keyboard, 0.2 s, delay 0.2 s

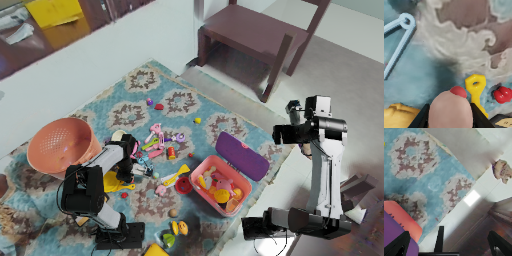R 349 669 397, -1 89 45, 100 -1 3, 95. L -307 946 339, -9 99 -11, -14 -12 -98, 49. Camera 979, -1 84 54, 100 1 0

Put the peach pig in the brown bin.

L> a1 r35 s19 k4 q1 x43
